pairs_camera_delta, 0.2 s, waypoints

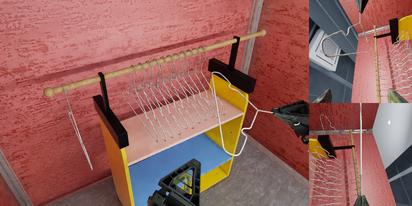R 274 21 511, -98 -19 0, 16 -80 -58, 2. L 63 126 415, 55 -67 50, -9 55 83, 70. Camera 952, -3 -82 -57

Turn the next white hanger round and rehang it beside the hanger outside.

R: position x=-1 y=-2 z=-1 rotation rx=-0.5 ry=-0.1 rz=+0.1 grip=-2 | L: position x=+1 y=-1 z=-3 rotation rx=+0.4 ry=+0.0 rz=+0.1 grip=+1
